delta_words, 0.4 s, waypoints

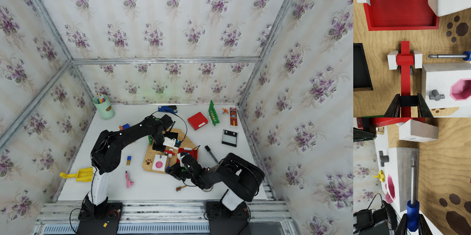R -45 843 313, -80 54 25, 54 84 -8, 13. L -80 811 431, 13 99 -6, -16 -4 -99, 22. Camera 887, 0 77 64, 100 0 0

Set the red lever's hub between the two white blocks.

R left 1 down 1 away 5 tipnear 1 ccw 2 close 13 L left 1 up 1 near 2 tipaway 0 close 22
